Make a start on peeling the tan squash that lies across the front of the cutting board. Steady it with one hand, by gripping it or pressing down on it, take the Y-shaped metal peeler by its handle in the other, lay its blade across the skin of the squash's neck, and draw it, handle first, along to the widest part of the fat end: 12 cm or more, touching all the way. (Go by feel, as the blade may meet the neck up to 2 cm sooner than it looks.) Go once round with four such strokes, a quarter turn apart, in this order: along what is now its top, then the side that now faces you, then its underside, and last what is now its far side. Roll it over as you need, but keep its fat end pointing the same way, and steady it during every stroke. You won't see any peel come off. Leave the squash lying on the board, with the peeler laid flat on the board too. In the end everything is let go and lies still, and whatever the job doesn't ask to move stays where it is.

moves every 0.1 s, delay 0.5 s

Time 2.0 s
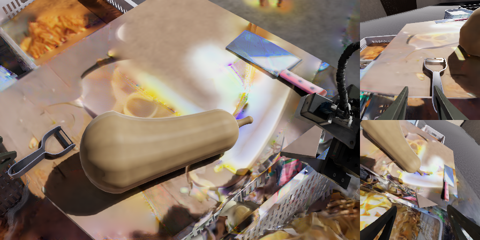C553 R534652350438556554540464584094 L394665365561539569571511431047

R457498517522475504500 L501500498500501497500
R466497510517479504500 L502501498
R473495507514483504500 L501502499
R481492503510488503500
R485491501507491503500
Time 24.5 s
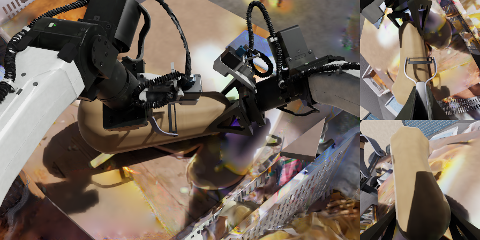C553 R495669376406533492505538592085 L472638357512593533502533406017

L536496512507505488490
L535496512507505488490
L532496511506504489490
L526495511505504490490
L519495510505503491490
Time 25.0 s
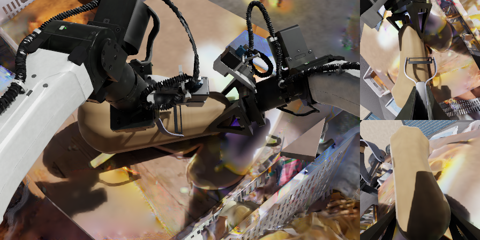C553 R495669376406534492506538592085 L473639357512593534501534406017

L513493509505502493490
L508493507504501495490
L504493504503501497490
L501495502
L500496500
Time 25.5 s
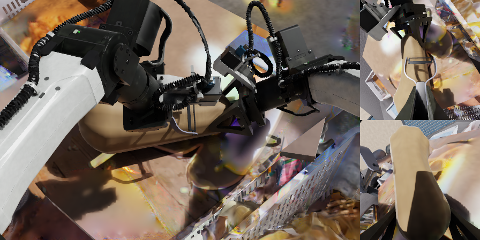C553 R495669376406534492506539592085 L480640358518592536501536407017

L498497499
L498497499
L498497499
L498497499
L498497499
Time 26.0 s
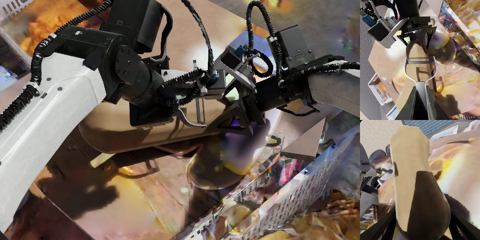C553 R495669376406534492506539592085 L482639360523589538501539408017

L498497499
L498497499
L498497499
L499497499
L499497499
L499496499
L498496499
L497502504501496500490
L496508508502492499490
L495516511502491499490
L495520514503491500490
L497511513504493500490
L496508514505494500490
L494507513504494500490
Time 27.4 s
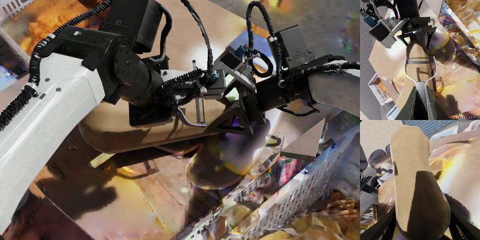C553 R495669375406534492506538592085 L482640360523589538502539408017

L490506512503496500490
L487503511502496501490
L486501511502497501490
L486500509
L487499507501500502490
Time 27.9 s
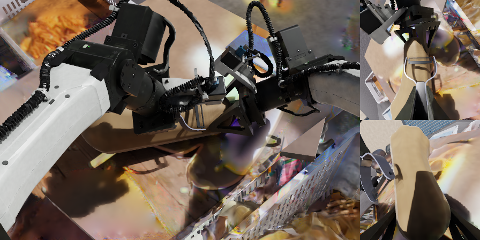C553 R495669375406534492506538592085 L481645361520589540507540408017

L485498507
L484498507
L485498506
L486498506
L488499505500498502490
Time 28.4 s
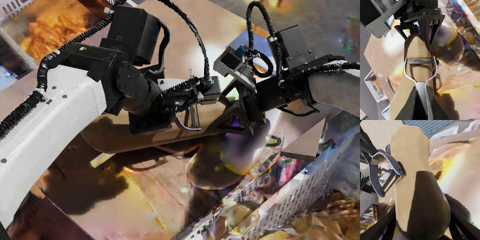C553 R495669375406534492506538592085 L479646362520589541508540409017

L489499505500498502490
L489500505500498502490
L489499505500497502490
L490500504500497502490
L491500504500498502490
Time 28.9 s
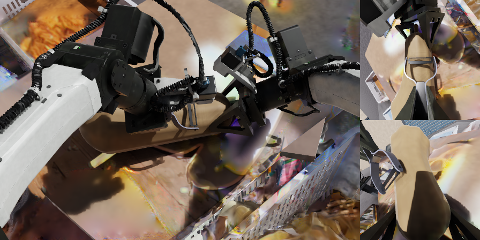C553 R495669375406534492506538592085 L478645363521589541506540409017

L492501503500498502490
L494502502
L496503502
L497503501
L497503501
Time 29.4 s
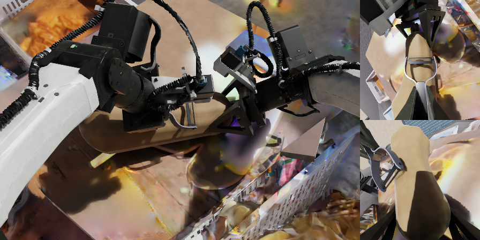C553 R495669375406534492506538592085 L477645363521589541506541409017

L498504501
L498504500
L499504500
L499504500
L499504500
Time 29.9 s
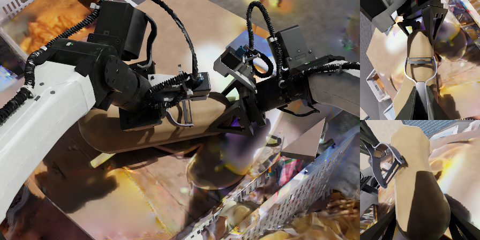C553 R495669375406534492506538592085 L476644364521589541507541409017

L492501500499501503490
L485498499498502505490
L475495499497504506490
L468495498496505505490
L465497496494507504490
L463499493493508504490
L460499492493508503490
L460501490493509502490
L459502489493509501490
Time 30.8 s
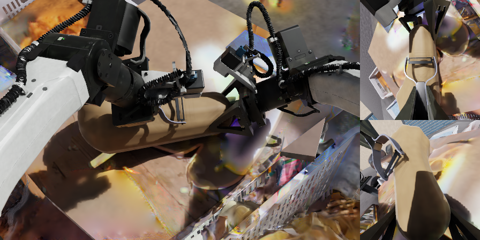C553 R495669375406534492506538592085 L471641365518589542504542409017

L456501488493508501490
L453501487493506501490
L452501487494505501490
L452504488494504501490
L451506489495503501490
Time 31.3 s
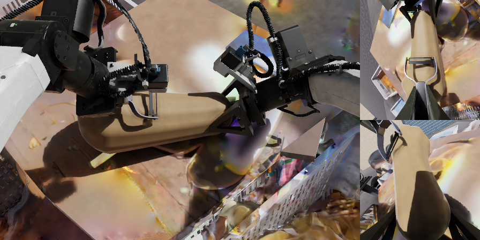C553 R495669375406534492506539592085 L459637366523589538496540409017

L457508490496501503490
L465510492496500504490
L472511493496499506490
L476511494496498506490
L478511494496498506490
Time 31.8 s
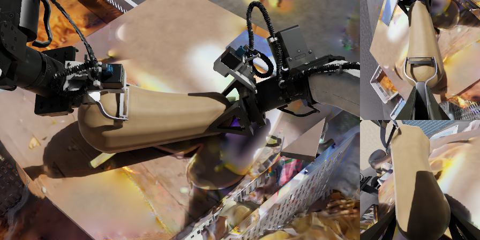C553 R495669375406534492506539592085 L445634364530589535493539408017

L479511494496498506490
L479511494496498506490
L480511494496497506490
L480511494496497506490
L480511494496497506490
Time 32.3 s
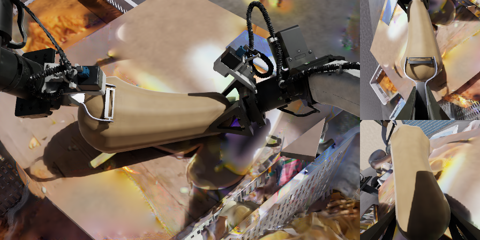C553 R495669375406534492506539592085 L442633364533588534492539408017

L476510494496497506490
L472510493496497506490
L477493486496497506490
L483476480496497506490
L494466475496497507490
L513460472497499503490
R500500503497499499490 L538465473498503497490
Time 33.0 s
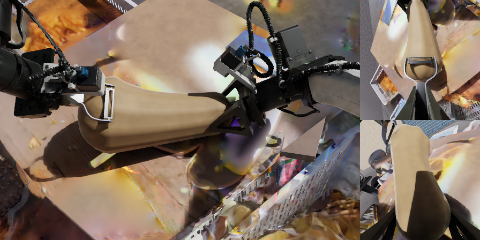C553 R495669375406534492506539592085 L441633364534588534491539408017

R499500504493499499490 L551468474498504494490
R499500506489499499490 L546474479499504493490
R499500507488500500490 L534478485500503492490
R499498506492500501514 L523483488501503492490
R500496506495500502510 L519483490501503492490
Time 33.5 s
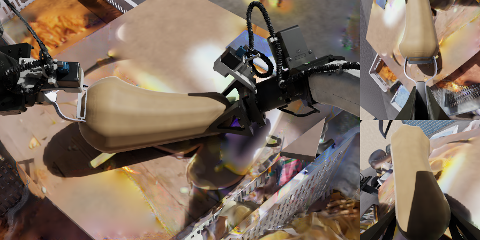C553 R495669375407535491506539592084 L433626360519592533493535407017

R505493506497501502509 L520483490502503492490
R511498501496501502500 L520483490502503492490
R522502496495501500500 L519485492502503492490
R531496496499502499500 L517490493501504493490
R535488496504503498500 L516498496499504494490
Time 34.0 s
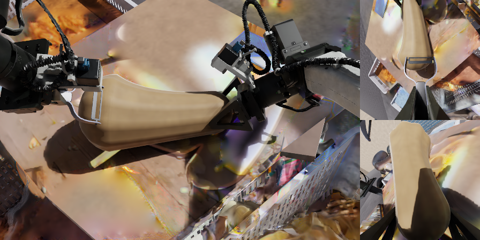C553 R495667377408537488506545589093 L440624357519593531492533406017

R534480495508503498500 L512503498498503495490
R523478493511502499500 L507504500499502497490
R513481493513501500500 L503504501
R505490494509500501500 L500504501
R501496496504499502500 L499504501
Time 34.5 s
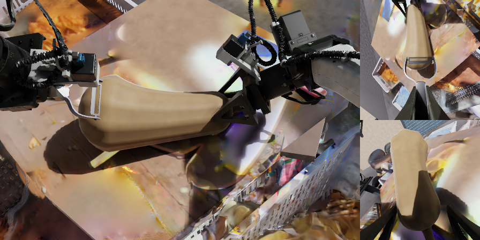C553 R502666379408539493510540591094 L443619355523591534493536407017

R499499497500499503500 L499504501
R499500495497499503500 L499503501
R499500493496498503500 L499503501
R499500493496498504500 L499502501
R499499493496498504500 L499502501
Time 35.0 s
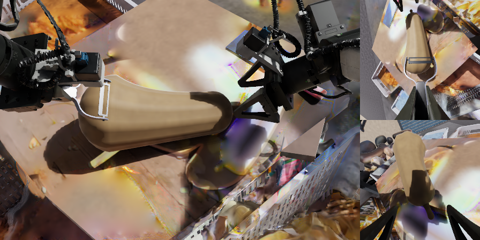C553 R508660379410544502514524596094 L445619354527591532492536407017

R499499493496498503500 L499501502
R499497495497499503500 L499500502
R499497497498499502500 L499499502
R500498498 L499499502
R500497500 L499499502
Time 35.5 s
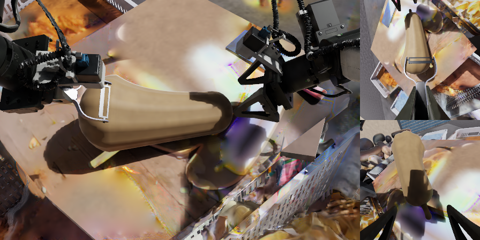C553 R508661379410544502514524596094 L445620354527591531492534406017

L499499502
L499499502
L499499502
L499499502
L499499502
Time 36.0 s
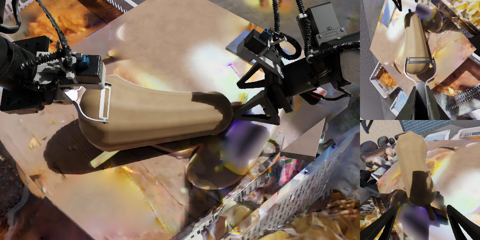C553 R508660377409542500512526596094 L445620354527591531492534406017

L499499502
L499499502
L499499502
L499499502
L499499502
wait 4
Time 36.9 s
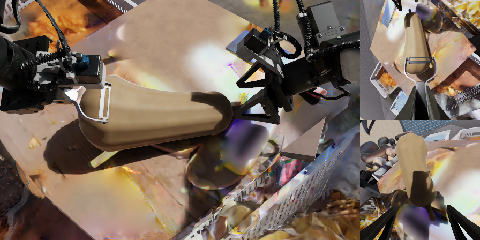C553 R508660377409542500512526596094 L445620354527591531492534406017

L500502500
R497503499505501498500
R494505498511501497500 L500502500
R491508497517501495500 L500502500
R488508499523501494500 L500502500
R483509500528500493500 L500502500
R480509501532499493500 L500502500
R481509503534499493500
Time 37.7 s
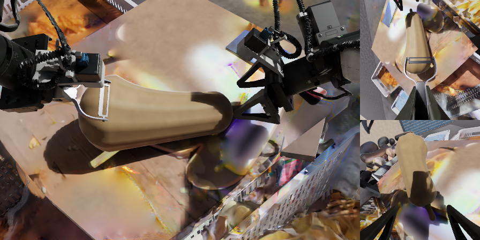C553 R508660377410543501513525596094 L445619354526591532492536407017

R482508506536500492500
R483506509537500492500
R482503510537500492500
R482501511537500492500
R483500511537501493500
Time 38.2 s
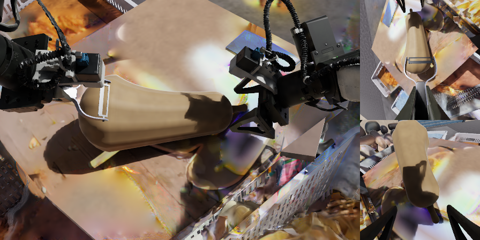C553 R505665374413548511514502599094 L445619354526591532492536407017

R485499512536501493500
R486497511535501493500
R488495509532500494500
R491495506530500494500
R495495504523500496500
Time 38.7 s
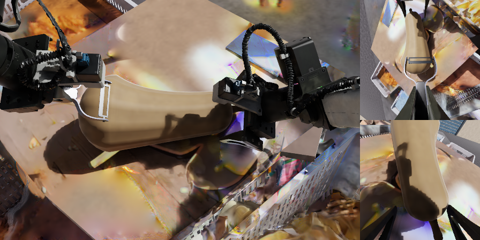C553 R500670375418551527512468594094 L445619354526591532492535407017

R497497502517501497500
R498499502511501497500
R498500501509501498500
R498500499507501498500
R498501499507501498500
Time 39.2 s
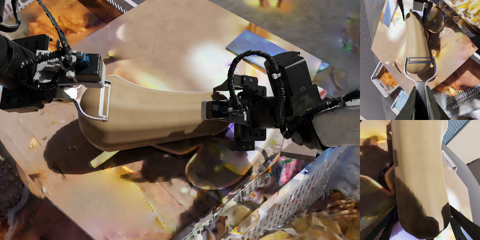C553 R497669377421545541508441580094 L445619354526591532492535407017

R498501498505501499500
R498501499503501499500
R499502499
R500503499
R500503499
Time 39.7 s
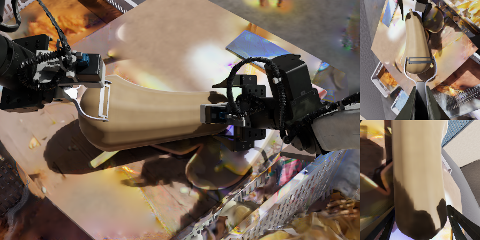C553 R497668378422543545508435576094 L445619354526591532492535407017

R500503499
R500503499
R500503499
R500503499
R500503499
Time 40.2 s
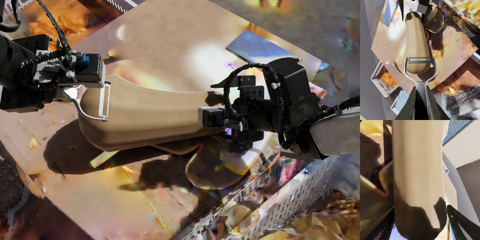C553 R496668378422542547508432573094 L445619354526591532492535407017

R500503499
R501502499
R501503499
R500502499
R500503499
R500502499
R500502499
R501503499
R500502499
R500502499499500500460 L505503499501501500490
R500502499499500500460 L509505498502503499490
R500500500500500500460 L514507497505504499490
R500500500500500500460 L518500498509505499490
R500500502495499501460 L520491503513506498490
R500500504490498502490 L519485509516507498490
R500500505484497504490 L518487513517507497490
R499500506479495506490 L519492514516507497490
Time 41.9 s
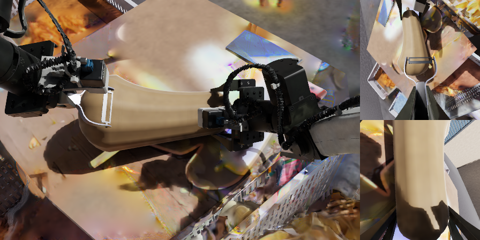C553 R496669378423543547507433574084 L446626353526593527491531405017

R497500506476494509490 L521493515515507496490
R497500506474494511490 L523492516516508496490
R497500505472495513490 L524491516516509495490
R497501505470495515490 L524491516516509495490
R498501506469497516490 L525490517517509495490
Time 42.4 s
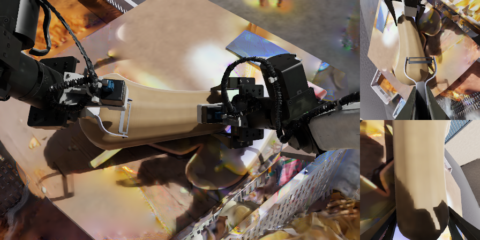C553 R496669378423547544507438578084 L451631354528591532485537408017

R498500506467497517490 L526491518517509495490
R498500505467499517490 L526492518516509494490
R498500505468499517490 L526492520516509494490
R498499505470499516490 L526494520516509494490
R498498506471499516490 L526498520515510495490
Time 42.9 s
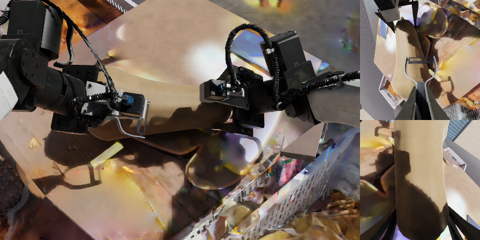C553 R496669381418551528507461592084 L457638358531588537478545413017

R498498506471500517490 L527502519513510495490
R498499506470501517490 L526504519512509495490
R498499504476501514490 L521504515509507495490
R499499504478501512490 L519503512508506496490
R500500504480501510490 L518501512508506496490
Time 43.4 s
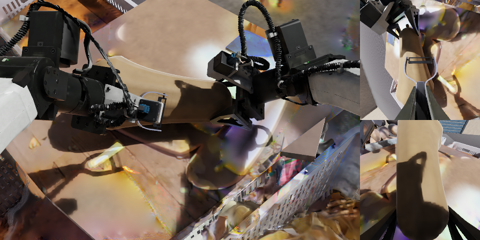C553 R496669384411544511511497599083 L464641364537581546471557423017

R500500505481500509490 L518500511507506496490
R499500504485499508490 L517501509506506496490
R500500504487499507490 L515501507505505496490
R500500503490499506490 L515500507506505496490
R500499504490499506490 L516500507506505496490
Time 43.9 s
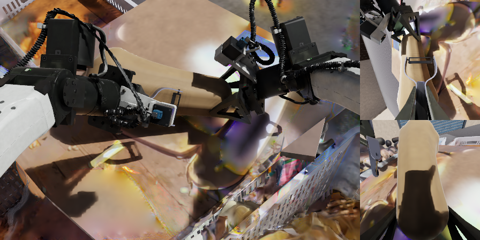C553 R496669386406535504513523597083 L469644369541576550467563430017

R500499504491498505490 L516502507505505496490
R501499504493498505490 L515501506504505496490
R500499503497498504490 L512499504504504496490
R500499502501498504490 L510496503504503496490
R500499502502498504490 L510495503503503496490
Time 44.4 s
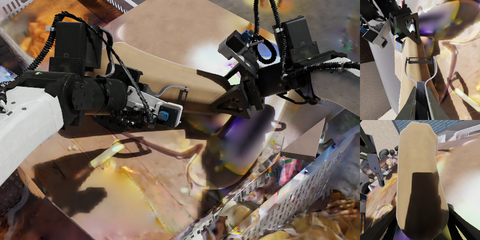C553 R496669388405531501514539591083 L472646371543574552465566434017

R500499502503497504490 L510494502503503496490
R500499502503497504490 L510494502503503497490
R500499502503497504490 L508495502503502497490
R499499501504498503490 L506497501502502498490
R499499500504498503490 L502498501
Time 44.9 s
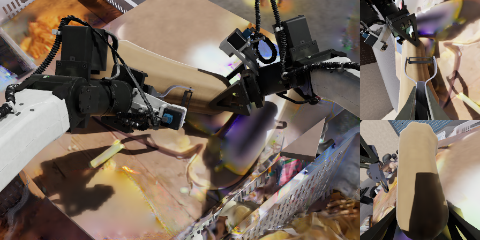C553 R497669388405530499514547587083 L473648372544573552464567435017

R499499500504498504490 L500499500
R499499501504498503490
R499499500504498503490
R498499500504498503490
R499499500504498503490 L498503504501497501490
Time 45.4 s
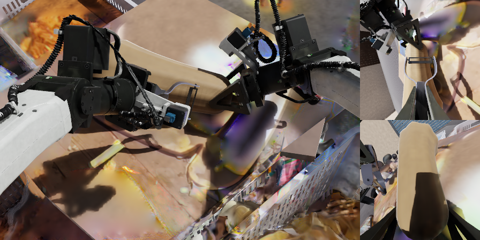C553 R497669388405530499514548587083 L476646372548571553464570438017

R498499500504498503490 L497505507503494502490
R499499500504498503490 L498508510505488504490
R499499500504498503490 L500511512506483506490
R499499500504498503490 L498508513507482505490
R498499500504498503490 L494504515507482504490
R498499500504498503490 L485500516506484502490
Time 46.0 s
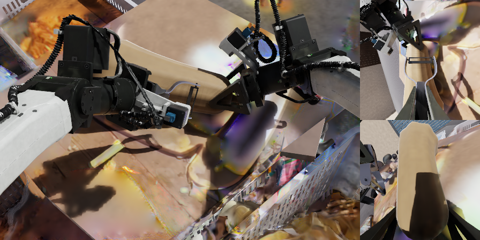C553 R497669388405530499514548587082 L476647373548570553465571439017

R498499500504498503490 L481497516505487502490
R499499500504498503490 L482497513504489501490
R499499500504498503490 L483498510503492501490
R499499500504498503490 L481498509501493501490
R498499500504498503490 L479497509501494501490
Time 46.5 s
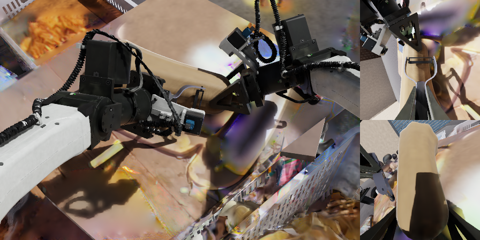C553 R497669388405530499514548587082 L478651374538569562469572438017

R499499500504498503490 L479496509501495501490
R499499500504498503490 L481496508501495501490
R499499500504498503490 L482497508501495502490
R498499500504498503490 L483497508501495502490
R498499500504498503490 L484497508501495502490
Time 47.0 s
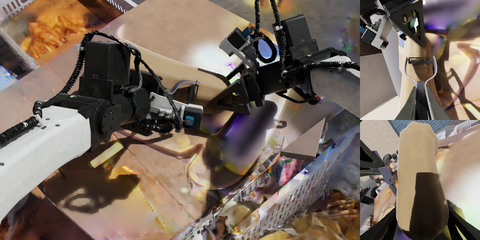C553 R497669388405530499514548587082 L476651376536568564471574439017

R498499500504498503490 L484497507501495502490
R499499500504498503490 L484497508501495503490
R499499500504498503490 L485497507501495503490
R499499500504498503490 L487497507501496503490
R499499500504498503490 L488497506501496503490
R499499500504498503490 L489497506501496502490
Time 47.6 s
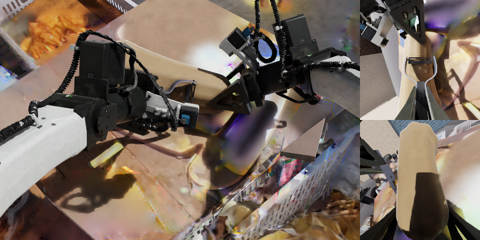C553 R497669388405530499514548587082 L475651376536567564472574439017

R498499500504498503490 L490498505501496502490
R498499500504498503490 L492499505502496502490
R498499500504498503490 L493499505502497502490
R499499500504498503490 L494499504502497502490
R499499500504498503490 L494499504502497502490
